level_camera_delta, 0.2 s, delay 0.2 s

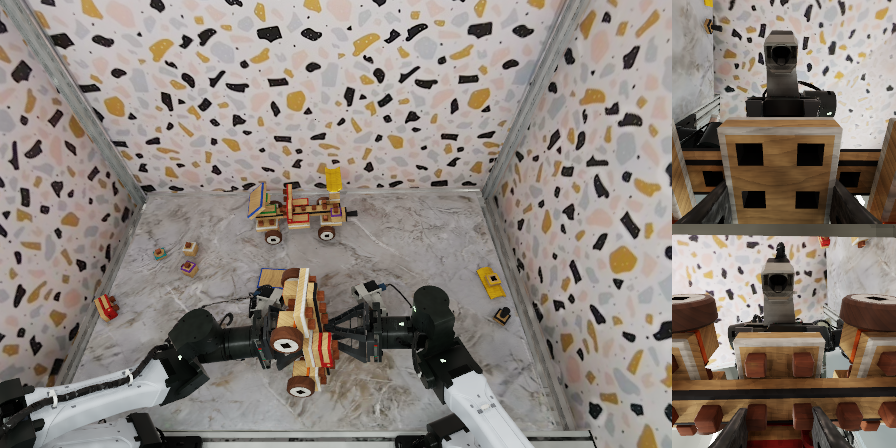R -26 650 275, -100 5 2, 5 99 -16, 45. L -74 652 275, 99 -3 10, -4 -99 16, 63. Camera 907, -2 77 63, 100 3 0

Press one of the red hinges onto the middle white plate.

R499500499500500500455 L497502498500499500465
